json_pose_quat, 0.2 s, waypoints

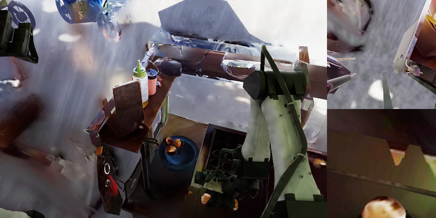R 245 -156 -250, 9 56 -82, 98 -19 -2, 37. L 269 269 304, 47 0 -88, -2 -100 -1, 92. Camera -130 -11 542, 72 -1 -70, -4 -100 -3
{"right": {"position": [0.245, -0.156, -0.250], "rotation": [0.197, -0.740, -0.604, -0.223], "gripper": 0.037}, "left": {"position": [0.269, 0.269, 0.304], "rotation": [0.002, -0.971, 0.010, -0.241], "gripper": 0.092}}

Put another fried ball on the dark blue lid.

{"right": {"position": [0.259, -0.174, -0.194], "rotation": [0.201, -0.737, -0.606, -0.223], "gripper": 0.036}, "left": {"rotation": [0.002, -0.970, 0.010, -0.241]}}
